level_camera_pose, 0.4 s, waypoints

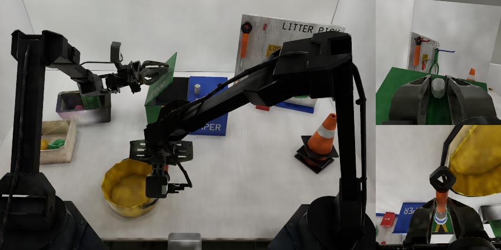R -64 612 495, 2 89 46, -100 0 4, 20. L -73 485 743, 97 -22 11, 9 -14 -99, 19. Camera 697, 0 70 72, 100 0 0
R484653374502589546400500504020 L482621436597478511509486401019

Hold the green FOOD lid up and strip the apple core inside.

R484652370502589546400499505000 L482622436597478511508487401013
